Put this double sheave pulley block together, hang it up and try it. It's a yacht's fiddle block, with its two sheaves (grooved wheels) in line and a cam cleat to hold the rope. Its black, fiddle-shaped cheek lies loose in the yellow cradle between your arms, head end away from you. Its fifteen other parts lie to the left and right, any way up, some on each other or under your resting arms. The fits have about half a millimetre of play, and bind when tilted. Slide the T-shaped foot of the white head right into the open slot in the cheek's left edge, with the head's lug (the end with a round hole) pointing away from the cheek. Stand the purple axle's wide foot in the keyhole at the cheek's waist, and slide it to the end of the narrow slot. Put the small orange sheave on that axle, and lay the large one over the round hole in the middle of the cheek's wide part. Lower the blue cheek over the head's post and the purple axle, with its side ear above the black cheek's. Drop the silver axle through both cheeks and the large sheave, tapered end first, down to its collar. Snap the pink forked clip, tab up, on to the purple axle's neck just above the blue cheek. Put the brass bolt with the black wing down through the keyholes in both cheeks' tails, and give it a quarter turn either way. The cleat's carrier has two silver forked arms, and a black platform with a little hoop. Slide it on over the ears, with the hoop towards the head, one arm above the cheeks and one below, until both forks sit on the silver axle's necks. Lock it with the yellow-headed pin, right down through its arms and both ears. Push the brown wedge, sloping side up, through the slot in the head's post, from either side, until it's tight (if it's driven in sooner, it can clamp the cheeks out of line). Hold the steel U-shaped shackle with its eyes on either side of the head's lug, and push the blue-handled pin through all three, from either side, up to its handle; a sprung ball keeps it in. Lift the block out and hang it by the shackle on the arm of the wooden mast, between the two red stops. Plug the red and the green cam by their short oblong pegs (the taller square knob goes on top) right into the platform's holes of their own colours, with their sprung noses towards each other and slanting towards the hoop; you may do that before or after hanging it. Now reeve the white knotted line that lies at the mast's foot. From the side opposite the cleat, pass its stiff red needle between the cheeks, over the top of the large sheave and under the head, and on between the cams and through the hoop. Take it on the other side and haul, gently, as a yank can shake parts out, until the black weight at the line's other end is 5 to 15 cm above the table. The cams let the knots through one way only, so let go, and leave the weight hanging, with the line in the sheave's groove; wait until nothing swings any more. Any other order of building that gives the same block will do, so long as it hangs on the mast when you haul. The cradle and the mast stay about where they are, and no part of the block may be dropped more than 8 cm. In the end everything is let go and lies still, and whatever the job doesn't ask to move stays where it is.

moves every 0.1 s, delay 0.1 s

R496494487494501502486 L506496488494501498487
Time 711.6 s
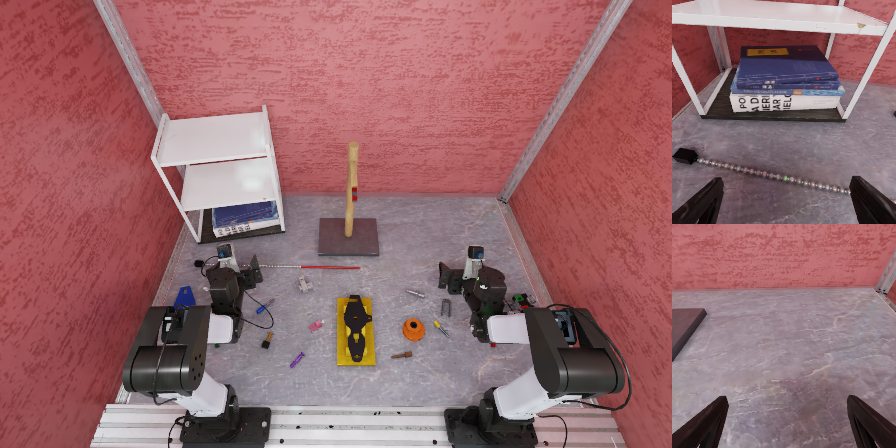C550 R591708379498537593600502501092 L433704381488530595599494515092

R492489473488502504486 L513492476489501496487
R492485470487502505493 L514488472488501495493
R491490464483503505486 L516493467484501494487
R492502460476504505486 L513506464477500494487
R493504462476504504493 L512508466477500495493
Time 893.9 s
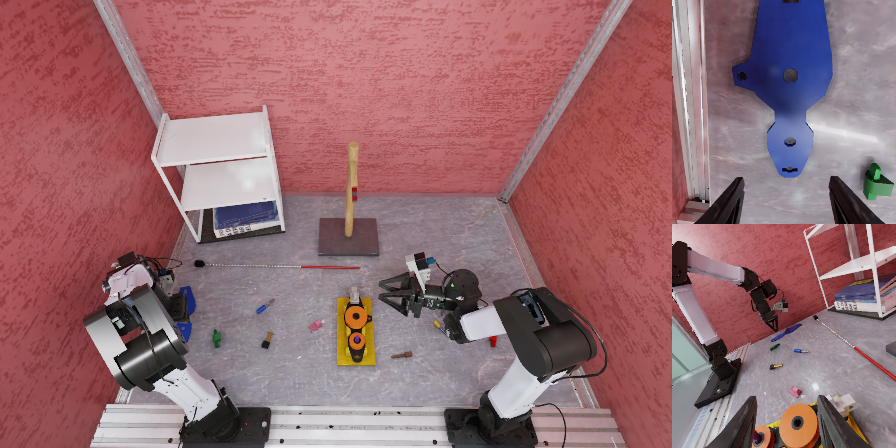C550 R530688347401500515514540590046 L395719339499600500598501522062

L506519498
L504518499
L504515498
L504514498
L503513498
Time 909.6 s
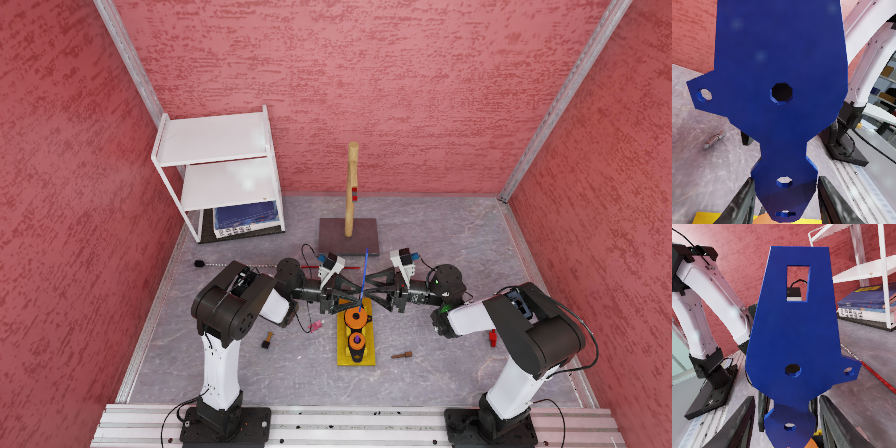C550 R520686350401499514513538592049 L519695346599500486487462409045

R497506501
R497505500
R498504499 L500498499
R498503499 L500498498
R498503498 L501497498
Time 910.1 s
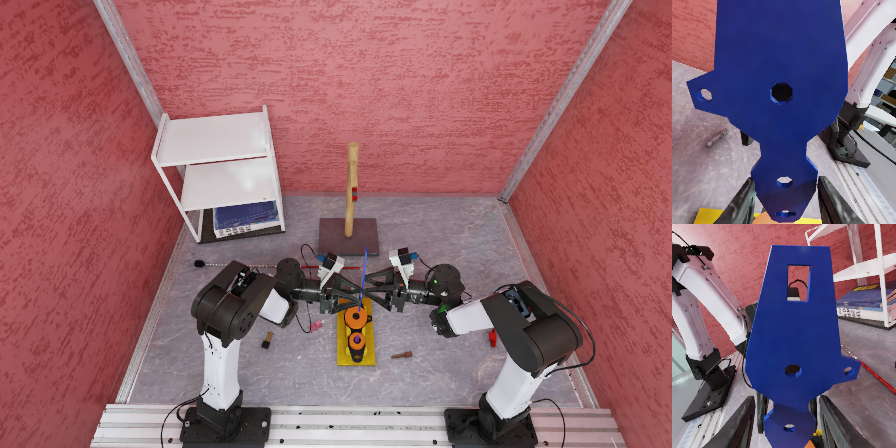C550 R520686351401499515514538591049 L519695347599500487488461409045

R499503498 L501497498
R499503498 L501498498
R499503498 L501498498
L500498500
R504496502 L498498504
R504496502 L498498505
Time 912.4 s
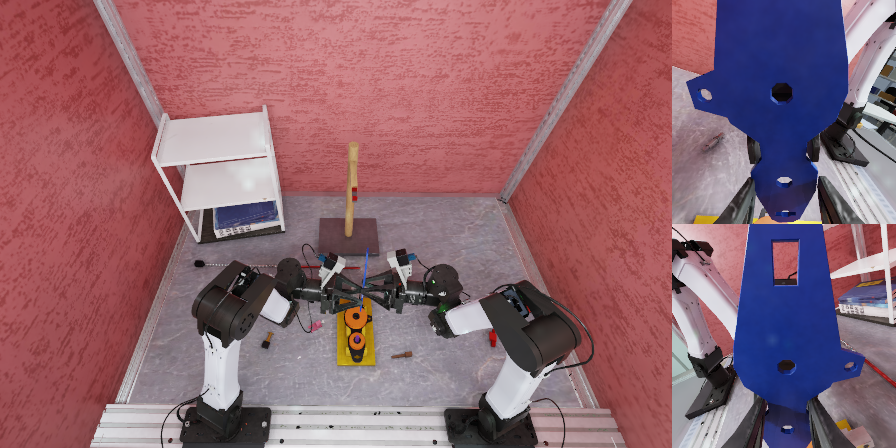C550 R519687350401500514513539591033 L519694346599499485486463408045

R500500501500500500487 L500502498
R500500501500500500487 L500502498
L500502498
L500502498
L500502498
L500502499
L500502499
L500502499
L500502499
L500502499
L499502499
L499502499
hold
L500502499
L500502499
L500502499499500501514
L500502500499500500509
L500500500500500500506
R500502498 L501494502503500498500
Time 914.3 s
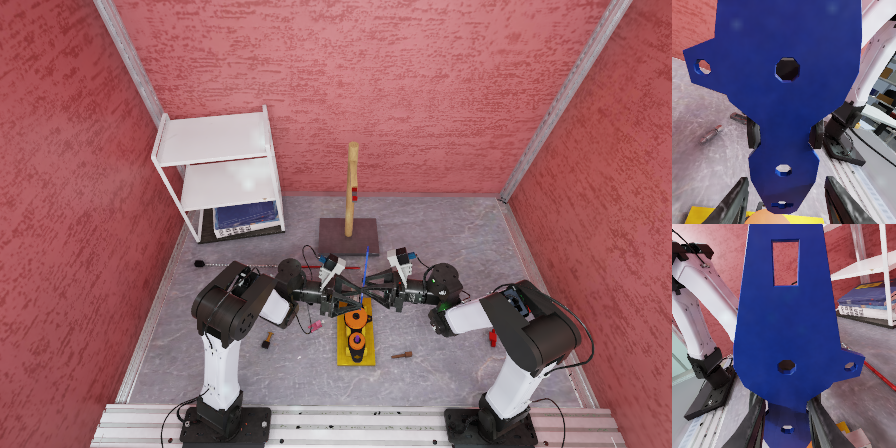C550 R519686351401500514513539591033 L519696345599501485487459410054

R500503497 L501494502504500498500
R500503497 L501494502504500498500
R500503497 L501494502503500498500
R500503497 L495495504503500498500
R500503498 L489496505
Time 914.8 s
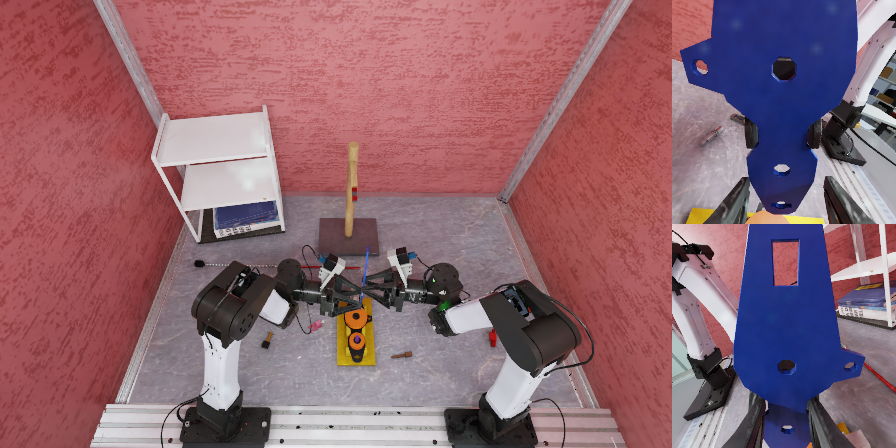C550 R519686351401500514513539591033 L519696345599500485486460409054

R500503498 L484498505
R501503498 L482500504
R501502499 L476505501502498501500
L471509498503496501500
R499502498492503497490 L472515495508491503500
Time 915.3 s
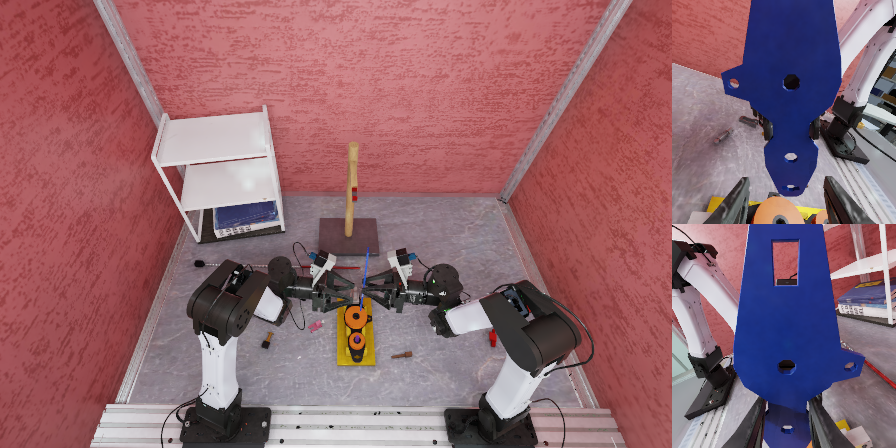C550 R519687350401500514513539591033 L511696348599500489490461408054

R498503496485505495490 L477515494514489503500
R498504494479508493490 L483515494518487505500
R497505495475509491490 L484518497519485506500
R498512496472510489490 L482521500519483509500
R499516497471511487490 L481522501520483510500
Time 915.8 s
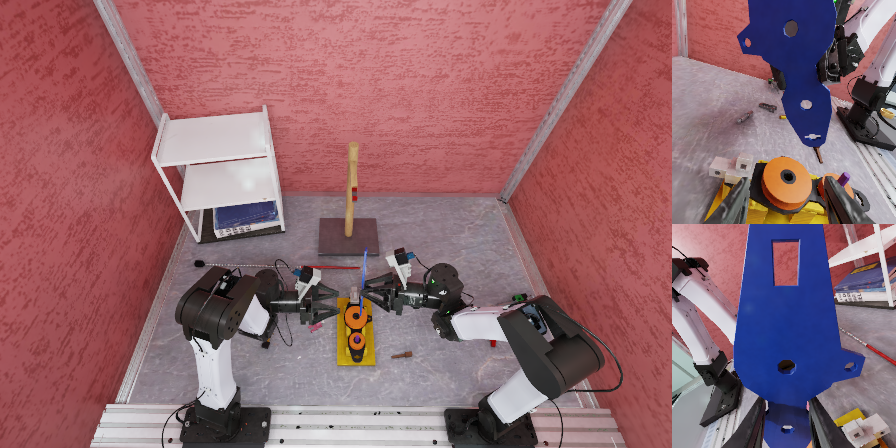C550 R518686347402509518520555581033 L504703345600506505506477403054

R499518497471512485490 L481522502520484513500
R499515497472512484490 L482523501519486514500
R499511499474512484490 L487516502514490511500
R499510498475511483490 L491511502509494508500
R500511497475511482490 L495506502504496505500
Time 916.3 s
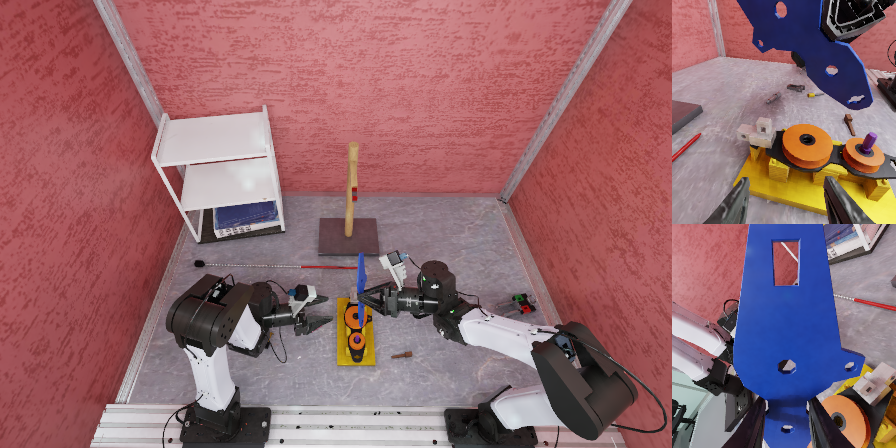C550 R517690345408532524540572556033 L499710345596516522522498403054

R501511494476511481490 L496504500502498503500
R502510493477511480490 L497503499
R503509492478511479490 L497504498
R503508492480510478490 L497503498
R504509491481510477490 L498501499
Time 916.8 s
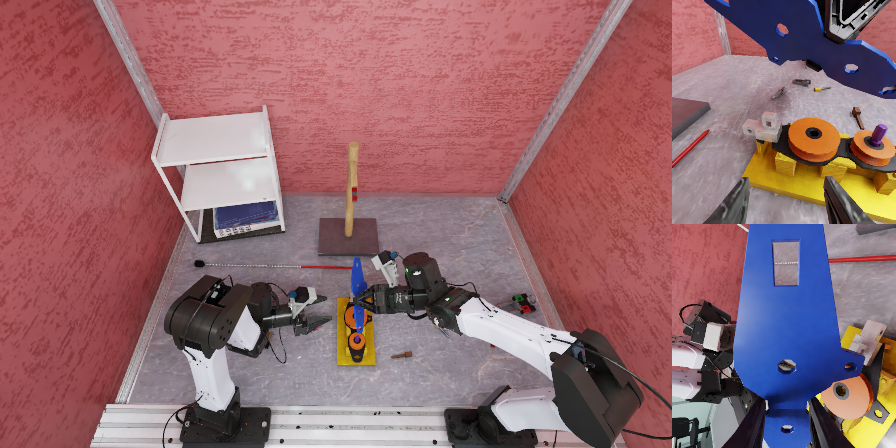C550 R516692342419554521558574533033 L498711345596517523524501403054

R505513490481509475490
R507516489481509473490
R508516489483509472490
R509514488484508471490
R510513488486508470490
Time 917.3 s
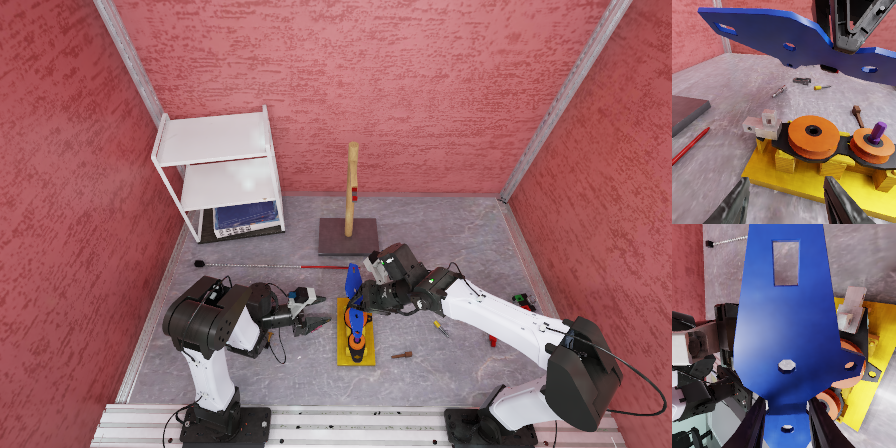C550 R514694339440579512580558512033 L498711345595518524524501403054

R511512487487507470490
R512512487489507469490
R514511486490506468490
R514510487492505468490
R516508487494504468490
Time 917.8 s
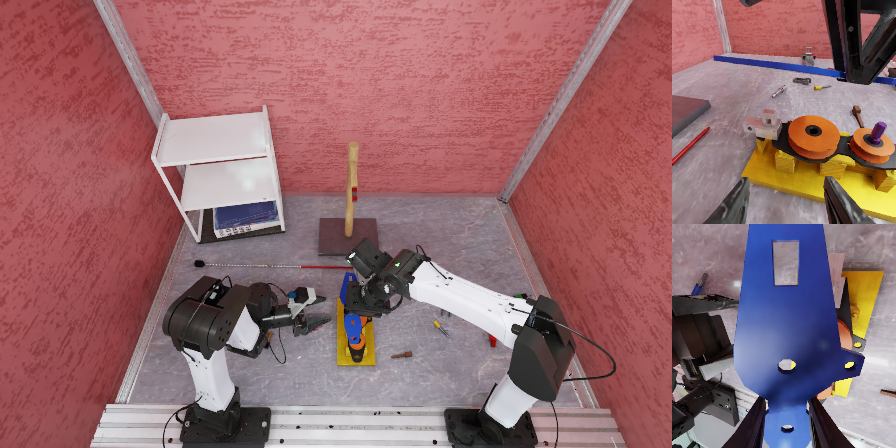C550 R512697336469595504595531502032 L498711345595518524524501403054

R518509488496503471490
R518510489497502473490
R518511491498502480490
R516511494498502485490
R515509496499502490490
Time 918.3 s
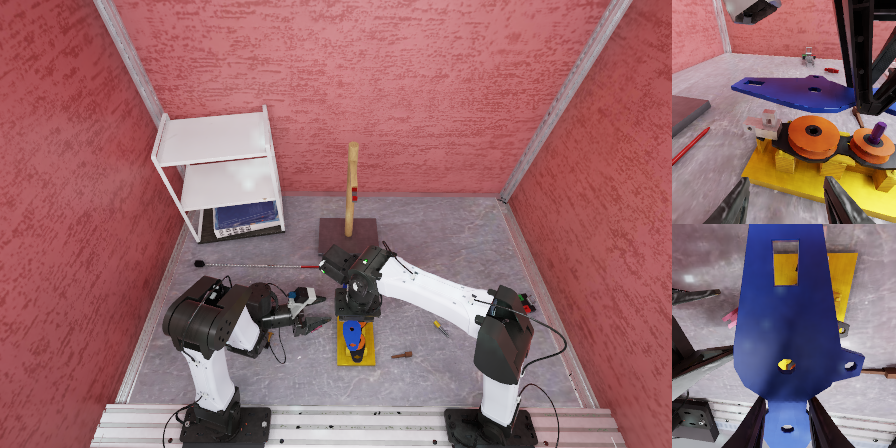C550 R513701334491600501600509500032 L498711345595518524524501403054

R512510498499501492490
R511512497499500492490
R511515497499500492490
R509514498499500493490
R508511498499500494490
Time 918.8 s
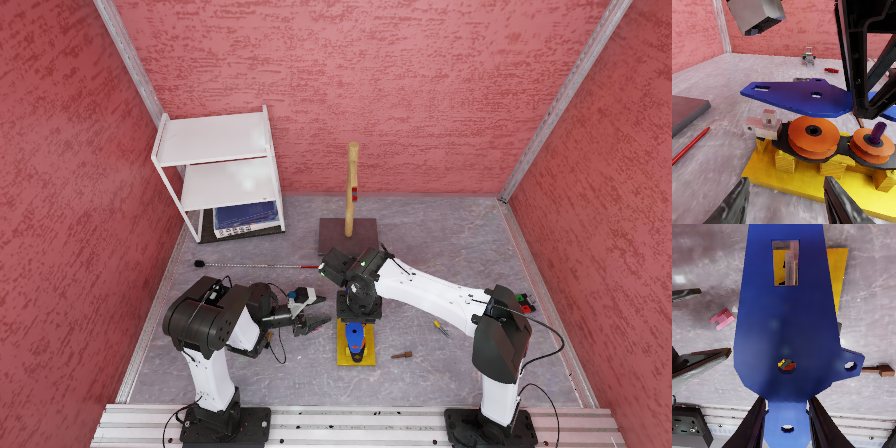C550 R514703333494600500600506499032 L498711345595518524524501403054

R507507498500500494490
R507506498500500495490
R508506498500500494490
R508506497499500494490
R507505497499500495490
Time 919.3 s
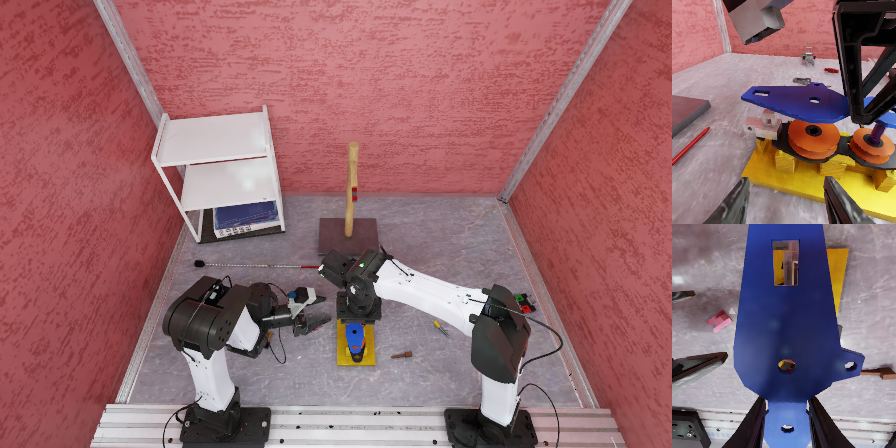C550 R514704334495600501600505499032 L498711345595518524524501403054

R507503497499500496490
R505501498
R504500498
R502500498
hold
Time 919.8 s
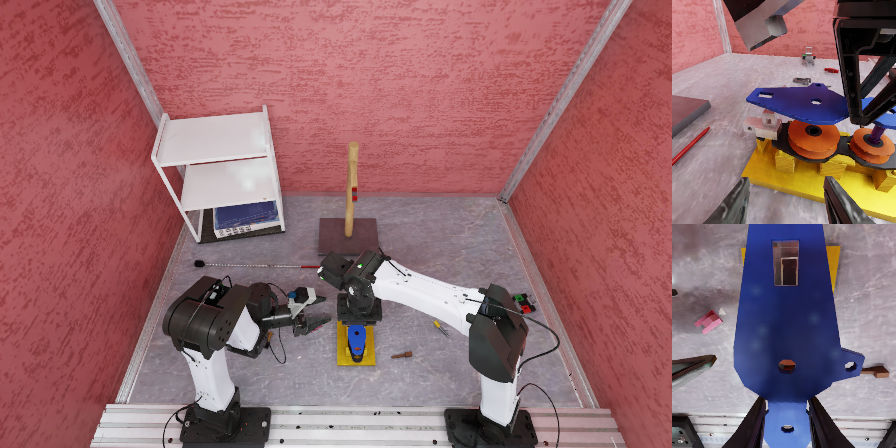C550 R516705333498600500600502499032 L498711345596518524524501403054

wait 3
R500502500
R501505500
R501507501
R500506503
R497503505501500503490
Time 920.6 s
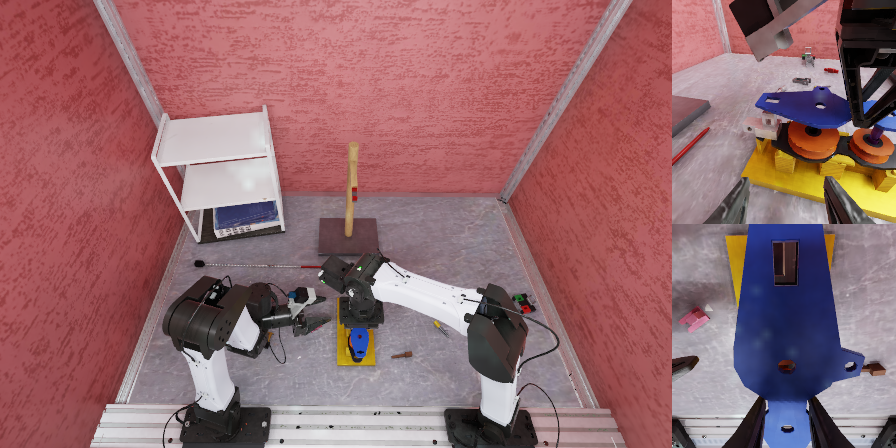C550 R517707332501600498600499499032 L498711345596518524524501403054

R496500506502500504490
R495498506502500504490
R495497505502500504490
R495497505501499503490
R496498505501499503490
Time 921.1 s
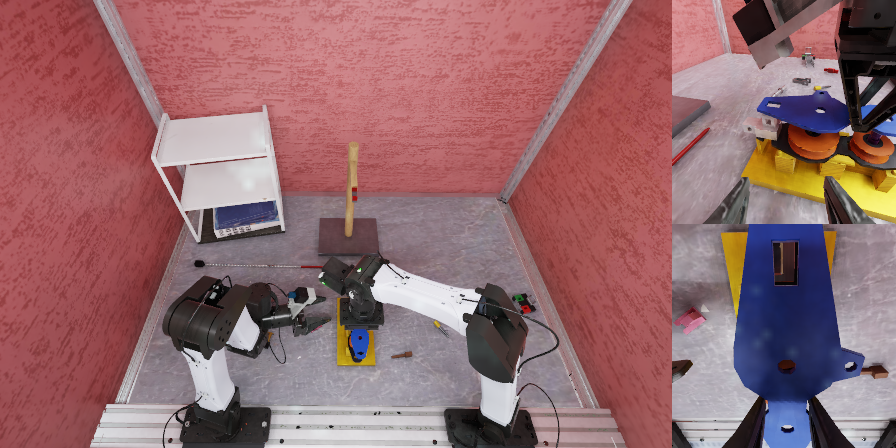C550 R517708332501600499600499499032 L498711345596518524524501403054

R495499504501500503490
R495500503501499503490
R496502503501499503490
R497504502
R497505501
R497507501
R497508501
R497510502
R497510502
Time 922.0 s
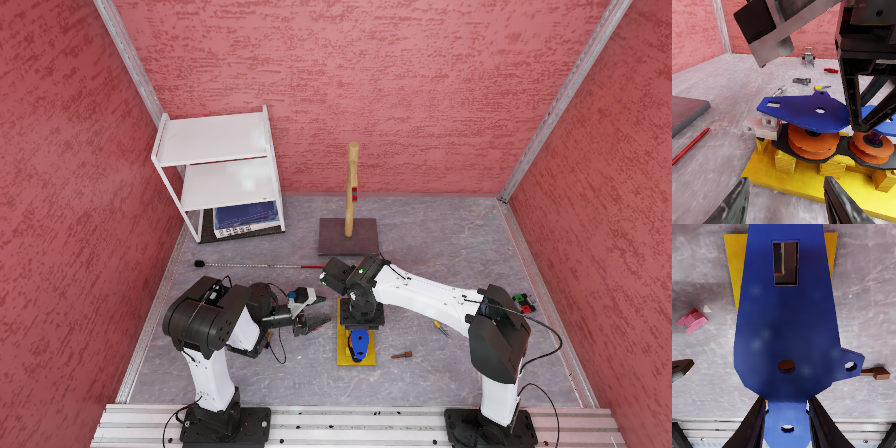C550 R517708332500600499600500499032 L498711345596518524524501403054

R497510502
R497510502
R497510501
R497510502
R497510502
R497510502
R497510502
R497510502
R497510502
R497510502
R497510502
R497510502
R497505502
R497500502
R497495502
R496491503
R495486504
R496482504
R498482502
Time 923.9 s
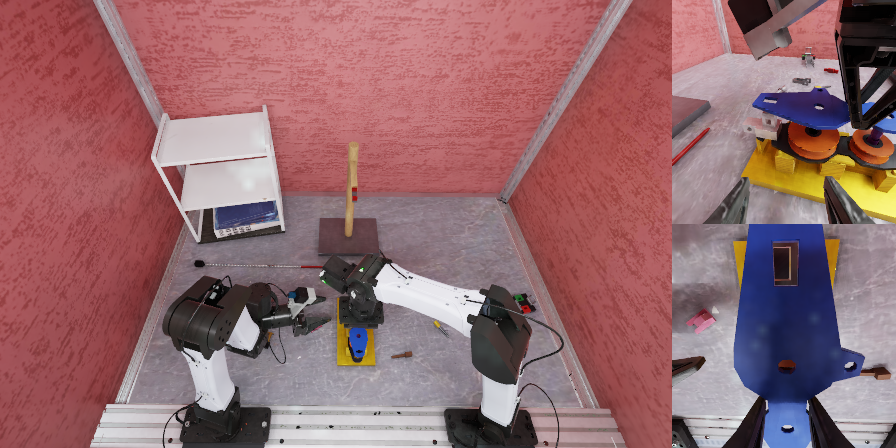C550 R516706332498600501600502499032 L498711345596518524524501403054

R500483501
R501488500
R501492500
R501496500
R500496501
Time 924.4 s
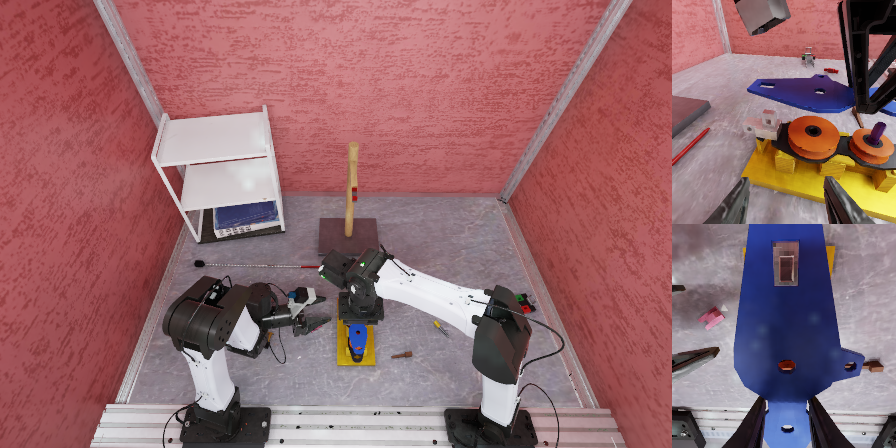C550 R516702332498600501600502499032 L498711345596518524524501403054

R499496502
R499496502
R499497502
R499500500
hold
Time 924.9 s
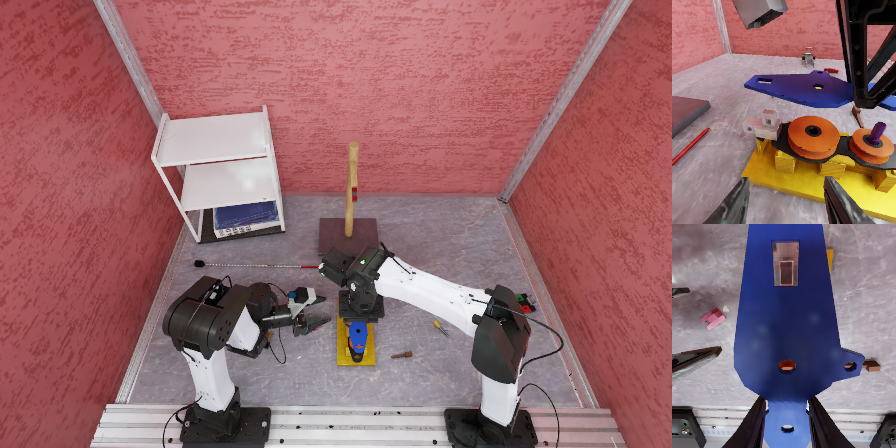C550 R516701333498600500600502500032 L498711345596518524524501403054

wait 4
R499502499
R499504498
R499507498
R499509498
R500512499
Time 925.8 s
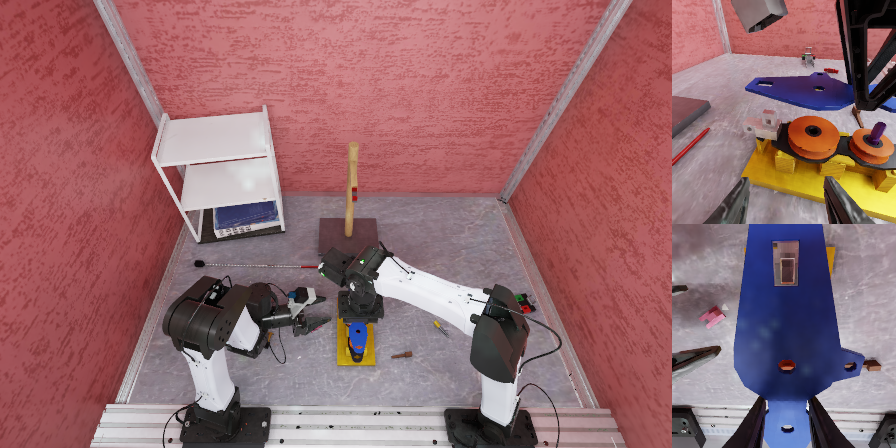C550 R516702333498600500600502500032 L498711345596518524524501403054

R500514499
R500514499
R500514499
R500515499
R500514499
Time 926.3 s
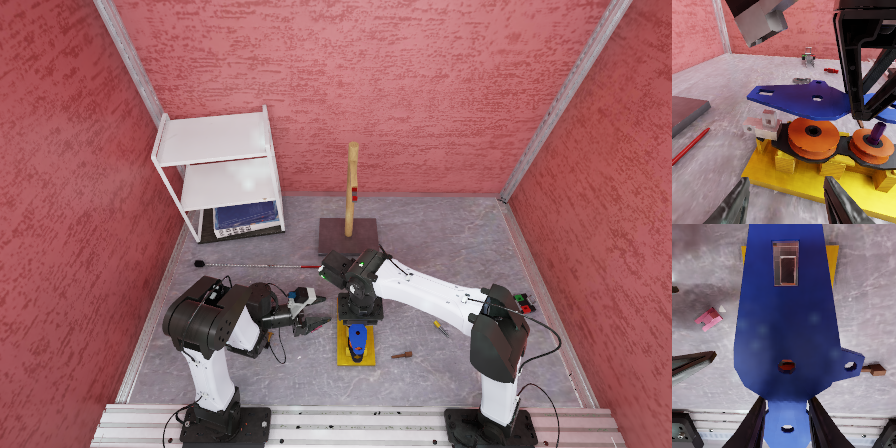C550 R516705333498600500600502500032 L498711345596518524524501403054

R500512499
R500510499
R500508499
R501507499
R501507499
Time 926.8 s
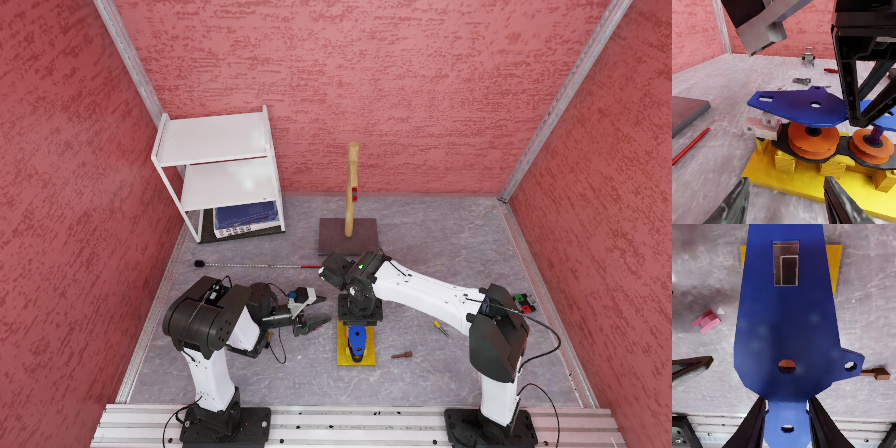C550 R516706333497600500600503500032 L498711345596518524524501403054

R501506499
R500504499
hold
hold
hold
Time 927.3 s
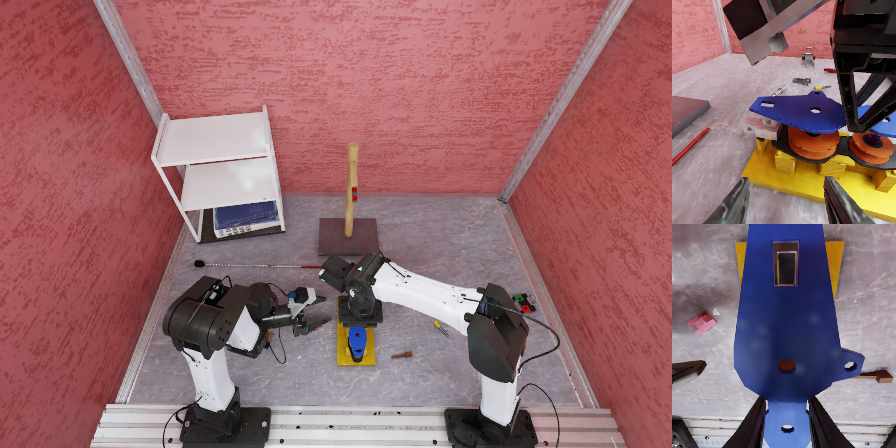C550 R516708333498600500600502500032 L498711345596518524524501403054

hold
hold
R501500498
hold
hold
R499498500
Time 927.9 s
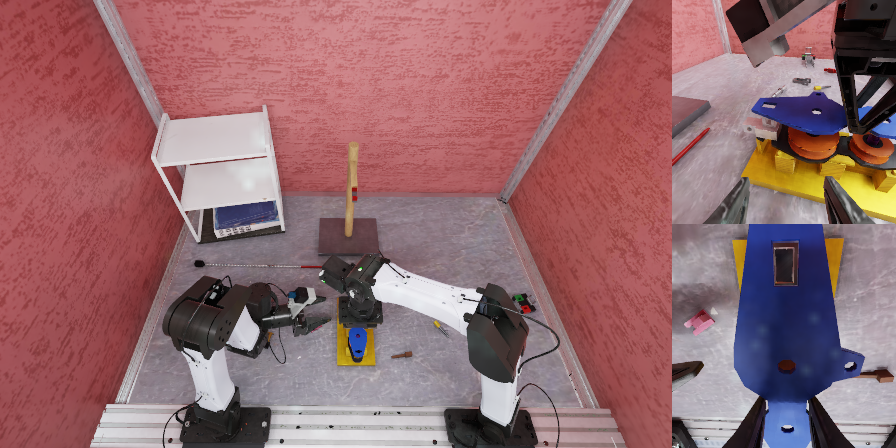C550 R516708333498600499600502499032 L498711345596518524524501403054

R499498501
R500498500
R500498500
R500498500
R500498500
R500498500
R500498500
R500498500
R500498501
R500498501
R499498501
R499497501
R499498501
R499498501
R499498501
R499498501
R499498501
R500498501
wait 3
R501489500
R500478501
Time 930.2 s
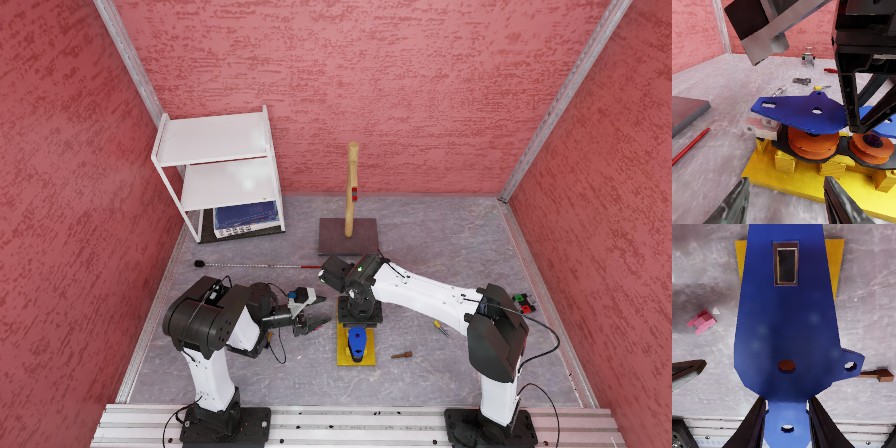C550 R516707333498600499600502499032 L498711345596518524524501403054

R500481501
R502491500
R506503497
R505506498
R504507498
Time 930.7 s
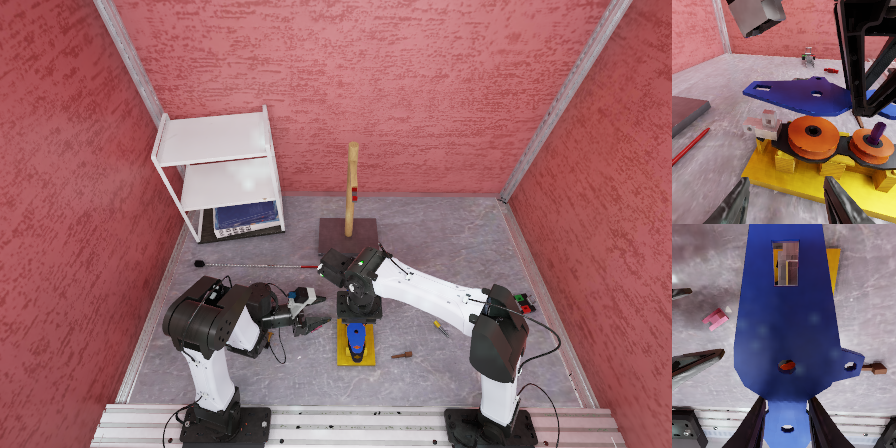C550 R515702333497600500600503499032 L498711345596518524524501403054

R504509498
R504510498
R503511499
R502510500
R501511500
